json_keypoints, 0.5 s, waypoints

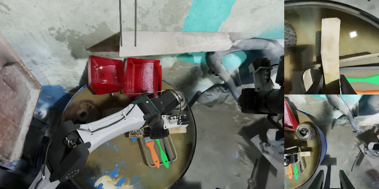R 279 -354 302, 46 0 -89, -1 -100 -1, 27. L 270 -134 57, 1 -35 -94, -100 -8 1, 30. Camera -3 -22 855, 48 -4 -88, -1 -100 3
{"right": {"points": [223.3, -353.9, 408.2, 279.1, -330.2, 302.0, 278.5, -377.2, 301.6]}, "left": {"points": [268.0, -91.9, 169.3, 244.6, -136.1, 57.3, 294.8, -132.1, 56.6]}}

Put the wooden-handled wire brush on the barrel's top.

{"right": {"points": [225.9, -336.4, 381.3, 277.4, -294.9, 278.6, 287.5, -339.4, 275.9]}, "left": {"points": [259.3, -63.9, 232.0, 258.1, -108.3, 120.1, 277.6, -103.8, 119.9]}}
